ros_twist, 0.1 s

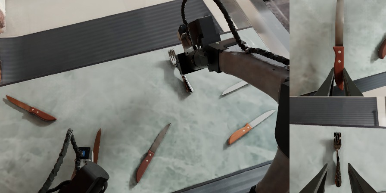R 475 -280 78, 52 4 -85, 5 -100 -2, 48. L 183 108 51, 32 -11 -94, -32 -95 0, 21. Camera 91 -22 701, 43 -13 -89, -29 -96 0

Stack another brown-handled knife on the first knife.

right_twist: {linear: {x: -0.219, y: -0.078, z: 0.026}, angular: {x: 0.05, y: 0.23, z: -1.16}}
right_gripper: {position: 0.048}
left_twist: {linear: {x: 0.090, y: -0.241, z: 0.026}, angular: {x: -0.02, y: -0.02, z: -0.92}}
left_gripper: {position: 0.000}
